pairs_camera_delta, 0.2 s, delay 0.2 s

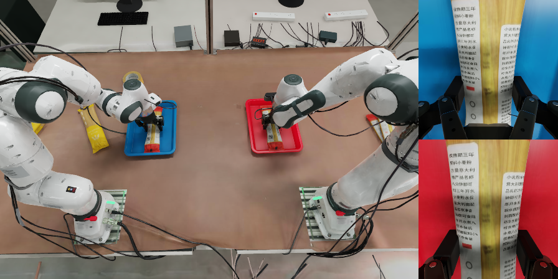R 335 -67 1195, 1 46 89, 100 -4 1, 62. L -300 -56 1213, 2 45 89, 100 -4 0, 63. Camera 1073, -2 -44 -90

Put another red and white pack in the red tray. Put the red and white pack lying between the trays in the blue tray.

R: position x=-8 y=-10 z=+12 rotation rx=+0.9 ry=+0.2 rz=-0.3 grip=-39 | L: position x=+5 y=-10 z=+2 rotation rx=+0.8 ry=-0.2 rz=-0.1 grip=-40
